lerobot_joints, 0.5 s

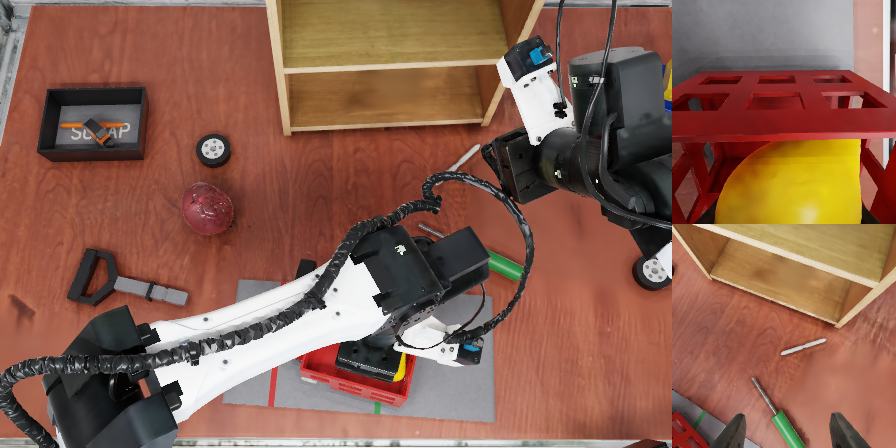R joints 18 81 78 -46 -4 -5, 361 -172 251, 59 27 -76, 42 -91 0, 50. L joints -62 114 95 -73 0 44, 176 -24 105, -2 3 -100, -96 27 2, 65. Camera 22 22 855, 37 0 -93, 0 -100 0
{"right_j1.pos": 18.4, "right_j2.pos": 81.0, "right_j3.pos": 77.7, "right_j4.pos": -46.5, "right_j5.pos": -3.9, "right_j6.pos": -5.1, "right_grip.pos": 53, "left_j1.pos": -61.6, "left_j2.pos": 114.1, "left_j3.pos": 95.2, "left_j4.pos": -72.7, "left_j5.pos": -0.1, "left_j6.pos": 43.5, "left_grip.pos": 69}

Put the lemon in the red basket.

{"right_j1.pos": 18.4, "right_j2.pos": 81.0, "right_j3.pos": 77.7, "right_j4.pos": -46.5, "right_j5.pos": -3.9, "right_j6.pos": -5.1, "right_grip.pos": 54, "left_j1.pos": -61.6, "left_j2.pos": 114.5, "left_j3.pos": 89.4, "left_j4.pos": -64.5, "left_j5.pos": 0.2, "left_j6.pos": 43.5, "left_grip.pos": 26}
